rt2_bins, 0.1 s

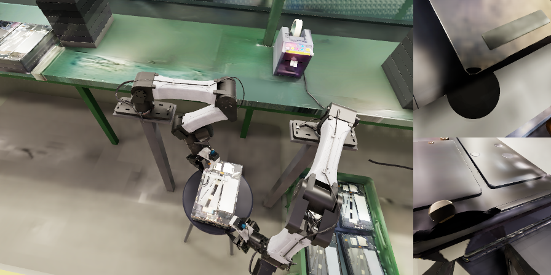R -278 -62 -285, 42 77 -47, 89 -45 6, 58. L -52 74 -280, -41 -50 -77, -83 54 9, 45. Camera -482 10 603, 55 9 -83, 17 -99 1

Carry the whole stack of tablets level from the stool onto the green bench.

0 127 128 128 129 128 128 102 128 128 128 128 128 128 146
